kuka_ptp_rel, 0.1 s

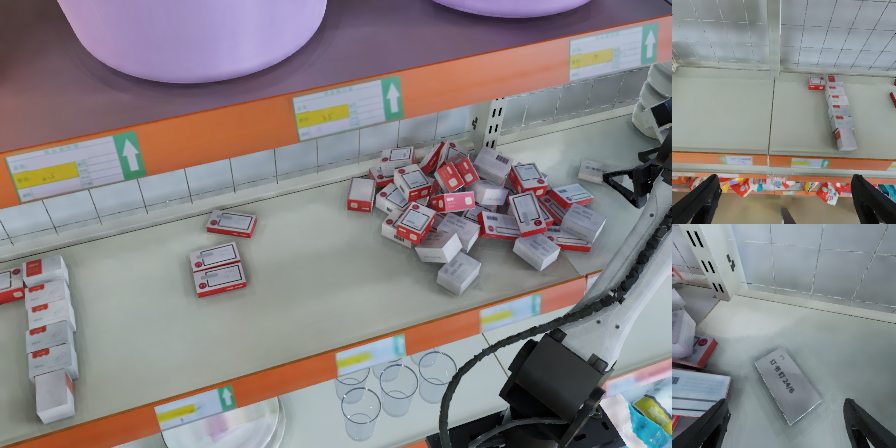R joints -66 134 91 -33 -61 -73, 325 -670 48, 85 25 -47, 28 -96 -1, 82. L joints -52 8 52 -89 -42 -37, 109 354 239, 85 0 -53, 2 -100 4, 93. Camera -244 3 737, 64 -22 -73, -33 -94 0

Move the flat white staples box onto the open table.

R: PTP_REL {A1 0.12, A2 0.24, A3 -0.14, A4 0.56, A5 0.04, A6 0.29}
R: GRIP(83.0)
